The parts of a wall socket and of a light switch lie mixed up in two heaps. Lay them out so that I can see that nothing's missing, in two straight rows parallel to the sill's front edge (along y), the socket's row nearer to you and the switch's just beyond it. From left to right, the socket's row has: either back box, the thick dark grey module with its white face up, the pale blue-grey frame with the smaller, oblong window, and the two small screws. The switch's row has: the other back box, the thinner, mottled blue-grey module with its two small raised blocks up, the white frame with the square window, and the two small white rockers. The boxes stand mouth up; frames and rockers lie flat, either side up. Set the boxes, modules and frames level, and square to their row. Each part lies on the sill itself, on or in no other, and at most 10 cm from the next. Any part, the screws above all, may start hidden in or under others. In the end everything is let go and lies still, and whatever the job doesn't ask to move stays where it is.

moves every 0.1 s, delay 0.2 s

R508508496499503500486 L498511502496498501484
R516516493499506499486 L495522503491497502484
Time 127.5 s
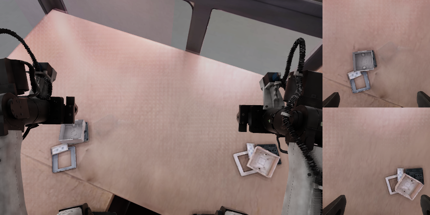C562 R571635315503588547600498496094 L434634322503588548600498497094

R529532483497511499478 L493543507483495502475
R539539475497514498486 L493558510477494502483
R544542470496516497479 L494567510474493502475
R545543470496516497485 L494567510474493502483
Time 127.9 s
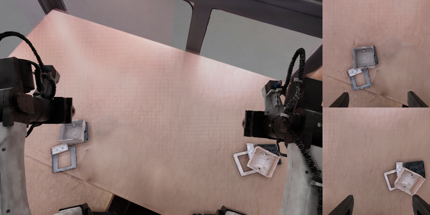C562 R578646309506592540599500485067 L432645323501594534600499499063

R547544472496516496478 L494564512475493502474
R549546471495516495486 L494563514477494502483
R550545471495516494480 L495560512482495502488
R551545471495516494487 L496557509486496502500
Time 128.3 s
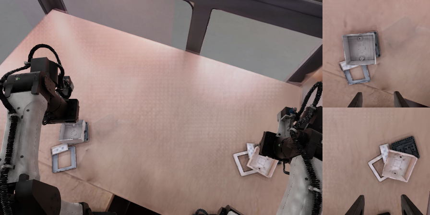C562 R594665296512595527592499462036 L431670328500600502600500504030

R545545477496514495493 L498542501492497502500
R539547483496511496500 L499530497495498502500
R522542491496506499500 L500516495497499501500
R510533495496502500500 L501507495497499501500
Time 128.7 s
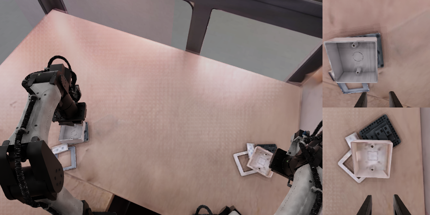C562 R605681287516597518585496447027 L430684329499600493600501506027

R505518499 L501503496497499501500
R505508499 L501502494497499501500
R504504499 L501502494496499501500
R502503498 L501502494496499501500
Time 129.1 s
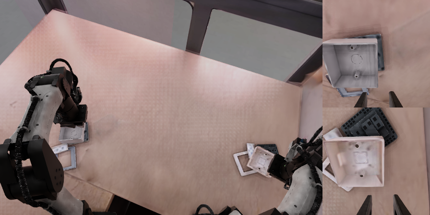C562 R606686286516597517584496446027 L430685329499600494600501506027

R501504497 L501502494496499501500
R501504497 L501502494496499501500
R500504497 L501502494497499501500
R500503498 L501502494497500500500
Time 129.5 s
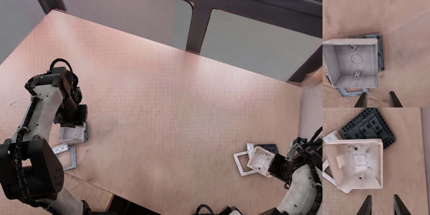C562 R607687286517597517584495446027 L430685329498600494600502506027

R500501498 L500501494497500500500
L500501494
L501501494
L501501495
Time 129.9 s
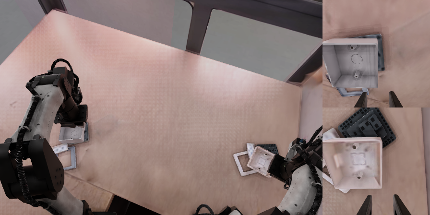C562 R607687286517597516584494447027 L430685329498600493600503506027

L501501497
L500500498
hold
hold
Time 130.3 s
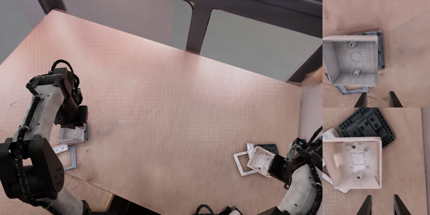C562 R607687286517597516584494446027 L430685328498600491600503506027

hold
hold
R504508505501500500500 L500510502501500499500
R509516510502500500500 L499519503501501497500
R509521510 L498525502501500497500
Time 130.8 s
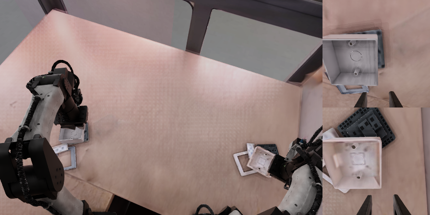C562 R607687286517597516584494446027 L431685327498600490600502506027

R508521509 L498525507503500498500
R506517508503500499500 L497520510505501499500
R505514508 L497517511506500499500
R504512507502500500500 L497514511507500499500
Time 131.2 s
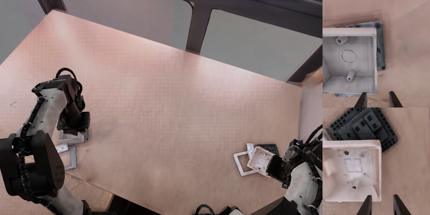C562 R609695287515598515584495446027 L431694324499599484600502506027

R503511506 L497513511506500499500
R502510505 L497511510505500498500
R499509503501500501500 L497509509505500498500
R499506503 L498507509505501498500
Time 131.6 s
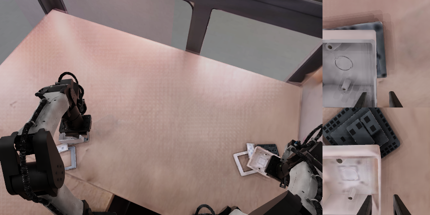C562 R609699288515598514584495446027 L431697323499599485600502506027

R500503503 L498504509505501499500
R499501503 L498502510505501499500
R499501503 L498502510505501499500
R499501503 L499501510505501498500
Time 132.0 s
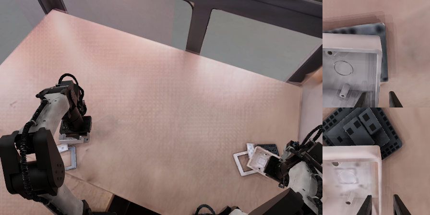C562 R609700288515598514584495446027 L431698323499599484600502507027

R499501503 L499502510505501498500
R498501502501500500473 L499501508504501499473
R498500502501500500473 L500501506503500498473
R498500502501500500491 L501500503502500498491
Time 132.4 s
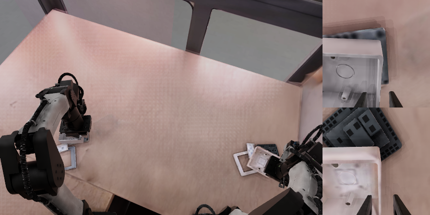C562 R610700288515598514584495446009 L430699325499599487600502506010

L501500502
R498495500500501501500 L501494499
R497490499 L501488498499500500500
R497479499 L502477497
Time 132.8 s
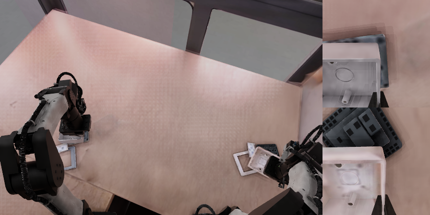C562 R610700288515598514584495446003 L430699325500599489600501506003

R497467499 L502466497
R499458501 L501458498
R501452503 L501454498
R500459502 L502459496
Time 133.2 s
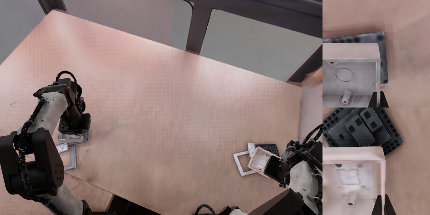C562 R609696288514598513584495446003 L430695326500599488600501506003

R498468500 L502465494500500500498
R497478498 L502473492
R497482499 L502478492
R498484500 L502479494
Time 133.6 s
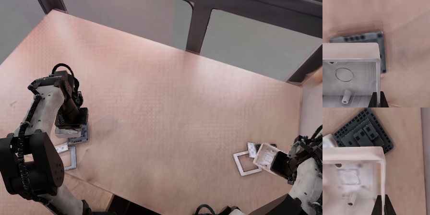C562 R610689288514598514584495446003 L430689327500599488600500506003

R499484501502500498498 L501479496
R501483502503501498498 L501479497
R501483502503501498498 L501479497
R501485502503501498498 L501481497
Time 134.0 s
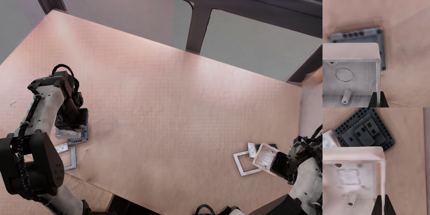C562 R609689288513598513584496446003 L430689326501599486600500506003

R500491502 L501486497
R498497501 L501494498
hold
L500502501
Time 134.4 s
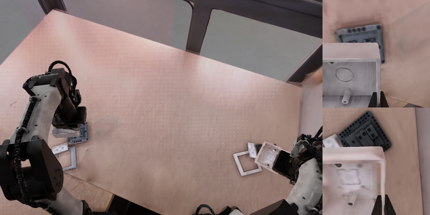C562 R610685288516598515584495446003 L430683326500599489600500506003

L500502501
L500503502
L500503501
L499503501
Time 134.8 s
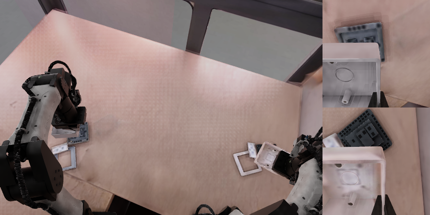C562 R610685288515598515584496445003 L430683325500599489600500506003

L499503501
L499502501
L500502501
L500502501
L512504505501502500498
L523506509503504500498
L546509512504510500498
L562512514506514499498
L572515512506516499498
L573516511505516498498
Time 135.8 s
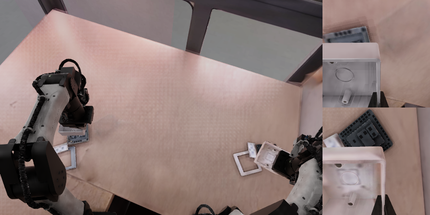C562 R610685288515598515584496445003 L442684328499600491600501494003

L572516513506515498498
L572518516506515498498
L564526518506513498498
L556530521507511497498
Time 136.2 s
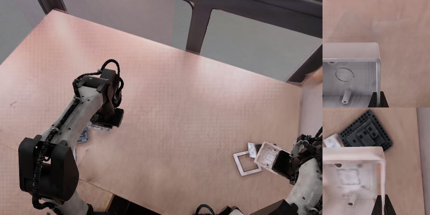C562 R610685288515598515584496445003 L466687328498600495596501472003

L534533517506505497498
L519534514505501498498
L507531508503499499498
L503531502
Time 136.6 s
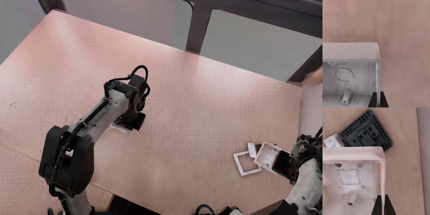C562 R610685288515598515584496445003 L479695331499600499592501461003

L500528499499498500498
L500524498498498501498
L500519499
L500515499
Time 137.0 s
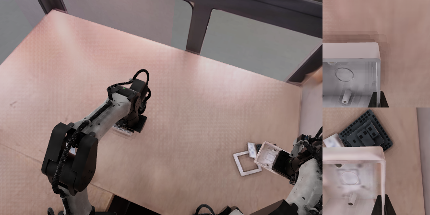C562 R610685288515598515584496445003 L479700331499600499592501461003

L500513499
L500512499
L500512499
L500512499
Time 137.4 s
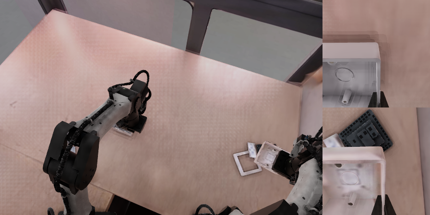C562 R610685288515598515584496445003 L479701331499600498592501461003

L500511498
L500507499
L501503500
hold
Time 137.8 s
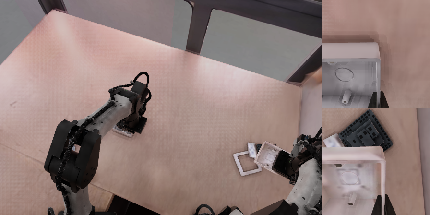C562 R610685288515598515584496445003 L479704331498600497593501463003

hold
hold
hold
hold
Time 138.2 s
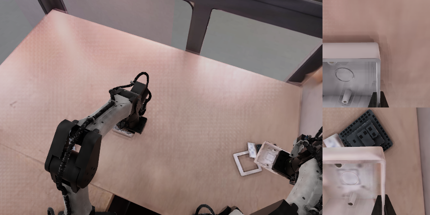C562 R610685288515598515584496445003 L479704331499600498593501463003

R487501500499500500498 L500499499500500500521
R473502500498501501498 L500499499500500500521
R448503502497501502498 L499491498499500500515
R428507498495501503498 L498484496
R416511494493502504498 L497467496
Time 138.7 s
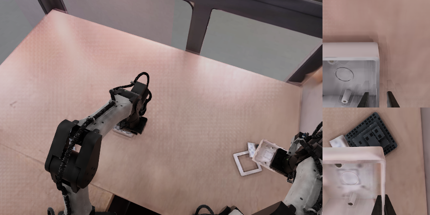C562 R601684293514597518586497449003 L479704331499600498593501463022

R417512491492505503498 L497450497499499500500
R421513490492507502498 L481440497500485500500
R425513490492509501498 L463438494501471499500
R428513490492510500498 L441451486500456499500
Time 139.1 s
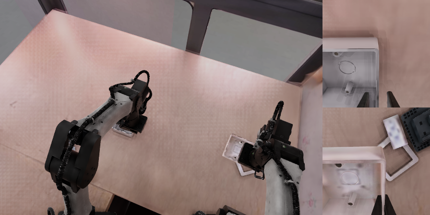C562 R574684296508598517590500457003 L480698332498600497593501464022

R430512491492510499498 L428462484500447499500
R432512494492510498498 L426474480500444499500
R433508500494510498498 L429483476497444499500
R433504505497509498498 L432485477498444499500
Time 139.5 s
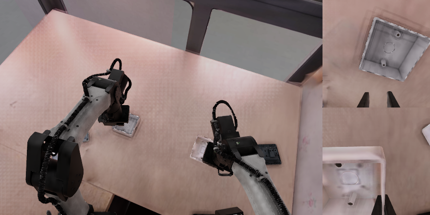C562 R546687296503599510592501461003 L459688331499600499599501512022

R432503507497508498498 L433484479499444499500
R430504507497506498498 L433483479500442499506
R428505506497505498498 L434482480501440499506
R428506502496505499498 L440490482502447499500
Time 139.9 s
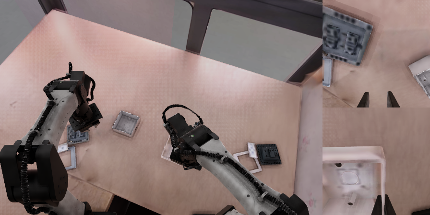C562 R517687299503600506592500461003 L433687327500600497571502571026

R430506499494505498498 L447498485502455499500
R432507498493504498498 L469505489502473499500
R433508498493502497498 L486512493502487499500
R434513500494500497498 L498509496501495499500
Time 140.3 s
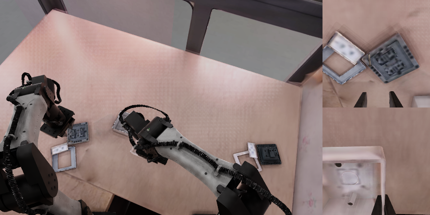C562 R490687303499600504592503462003 L416689323501600497535503594028

R435518501495499498498 L501502498
R457530500497500498498 L500497500
R479540498498500497498 L500496500
R499541495498501495498 L500496499
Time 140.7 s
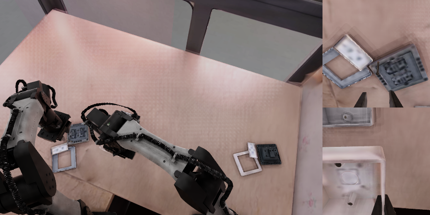C562 R468690306494600503593506464003 L416691322502600496533503594028

R504539497498501495498 L500495500
R508537495497501494498 L500495500
R510534493497500493498 L500495500
R509528494497500494498 L500495500
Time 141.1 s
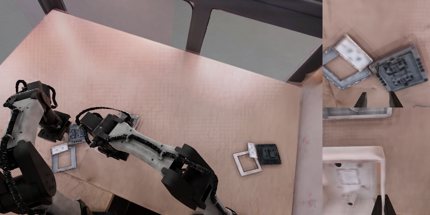C562 R467696306496600502593505464003 L416691322502600496533503594028

R508523494498500494498 L499495500
R508521495498500495498 L499495499
R508520495498500495498 L500495500
R509520494498500495498 L500496500
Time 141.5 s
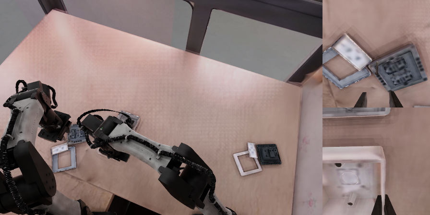C562 R467698306496600501593504464003 L417691322503600496532503595028

R509520494498500494498 L500497500
R508517495498500495498
R504511497499500497498
R502504499
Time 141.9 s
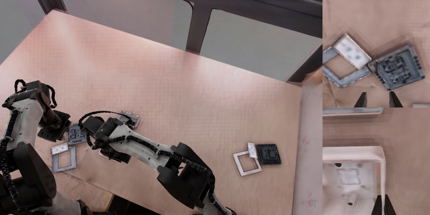C562 R469702304499600499593500464003 L417690322502600498532501595028

hold
hold
hold
hold
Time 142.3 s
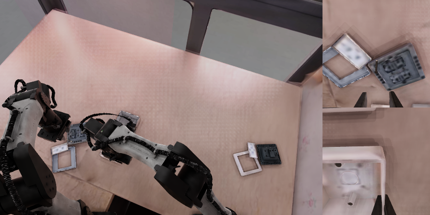C562 R469704304500600498593499464003 L417690322502600498532501595028

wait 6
R500498501501500499521 L497509503501504502500
R500497500501500500521 L494518506504507504500
R502490499500500499515 L495524506503507503500
R503483498 L495524506503506503500
R503465499 L494519508503505503500
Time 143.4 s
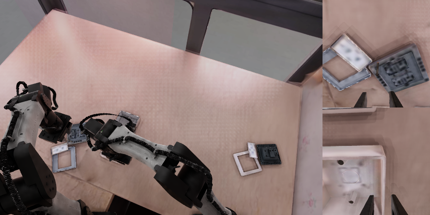C562 R470704304501600499593499464022 L417694321502600497534502594028

R502448499500498499500 L495520506502504502500
R522443502501488499500 L495518505501504502500
R546448503501478498500 L496518504500504502500
R573464504501467495500 L497518502499503501500
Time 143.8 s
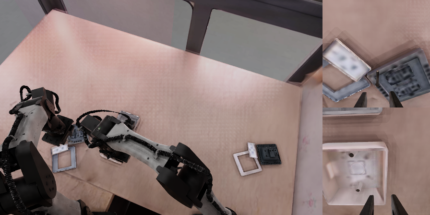C562 R468695305500600501594501465022 L417698321501600500535500594028

R586475510502460495500 L497518501498503501500
R591485512502456494500 L497516500497503501500
R587491511501454495500 L497514501497503501500
R581492511500453496500 L497513501497503501500
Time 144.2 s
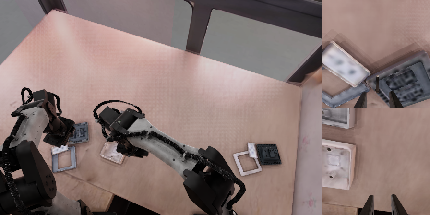C562 R493688305506600500600494494022 L417700321501600501535499594028

R579492511499453497500 L497513501497503500500
R579492512498452497512 L497513500497503500500
R580493511497452497512 L497510500497503501500
R580494510495452497515 L498505501
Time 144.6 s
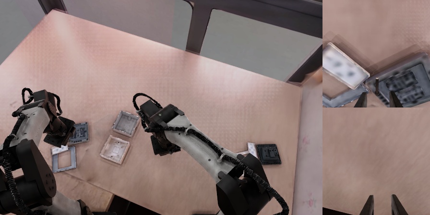C562 R523688308512599498593489536030 L417703321502600499537500593028

R579494510494451498510 L498501500
R579495509493451498515 L497501500
R579495508492450499510 L497501500
R579495507490450500514 L497501500
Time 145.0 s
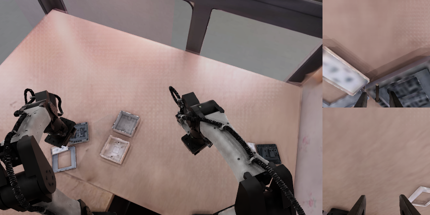C562 R550688310516599494573492568049 L417703321502600499538501592028

R579494506489450500510 L498501500
R578495508489450501515
R578495514489449502510
R572503517490454503506
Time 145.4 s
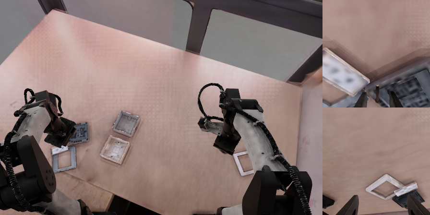C562 R573687310518598490547501588066 L416703322501600498538501592028

R565510516492459503500
R541517507494473503500
R521518501497485503500
R507511501500492502500
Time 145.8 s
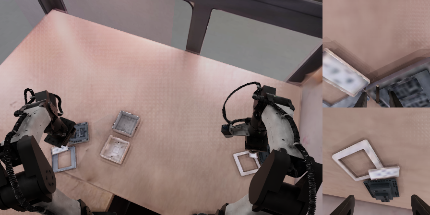C562 R595692312519597485515512598071 L416703322501600498538501592028

R501507500500495502500
R500505499499496502500
R500503498499497502500
R500503497499498502500
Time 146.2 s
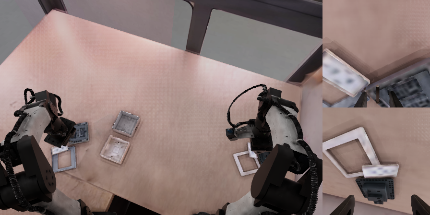C562 R596693313520597487511511599071 L416703322501600498538501592028

R500503497499498503500
R499503498499498502500
R499503498
R499503498
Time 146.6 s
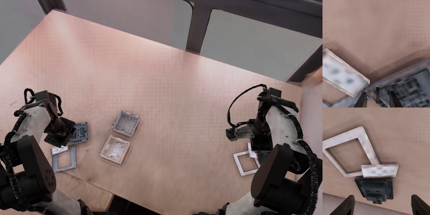C562 R596693313520597487509511599071 L416703322501600498538501592028

R499502499
hold
hold
hold
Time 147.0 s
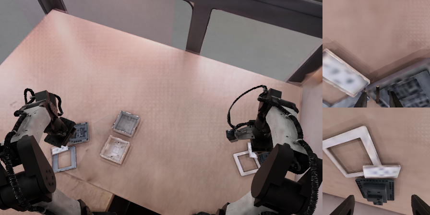C562 R596694313519597486509512599071 L416703322501600498538501592028

hold
R500510503501502504509 L500501500500500500486
R501520505502504507509 L500501500500500500486
R502526503502504506513 L500501498500499499492
R503526501502502504509 L502501497
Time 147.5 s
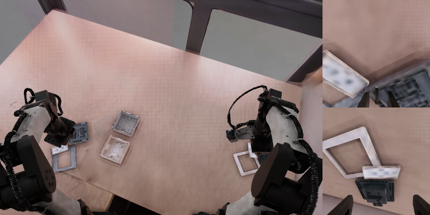C562 R597697313516598486511513599082 L416703322500600499538501592015

R501520501502500501505 L502502497
R501516502 L502502497
R501513502502500500500 L502503497
R501512501 L502504497
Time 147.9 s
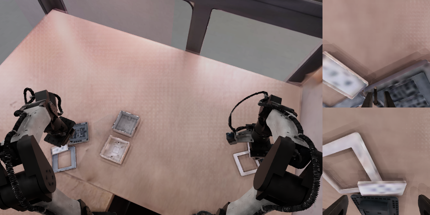C562 R597704311514598485512513598088 L416703322500600499538501592015

R501510500500500501500 L502503497
R500509498 L502503497
R499506499 L502503497
R499506499 L502503497
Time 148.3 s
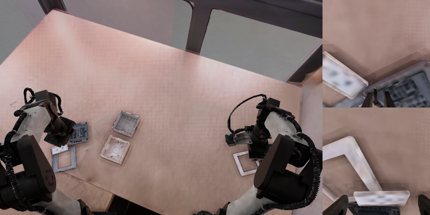C562 R598706311514598486512513598088 L416703322500600499538501592015

R499506499 L502503497499500499486
R499506499 L502503497499500499486
R499506499 L502502497
R499506499 L502501498
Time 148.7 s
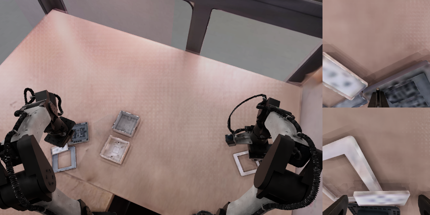C562 R598706311514598486512513598088 L416704322500600499538501592002

R499506499 L503495496
R499506499 L503490495498500499500
R499506499 L503479495
R499506499 L503468495
R499506499 L503458497
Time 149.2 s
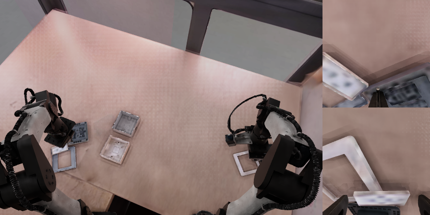C562 R598706311514598486512513598088 L416704322500600499538501592002

R499506499 L500451503
R499506499 L499454506504500501499
R499506499 L500459504505500501499
R499506499 L501466502505500501499
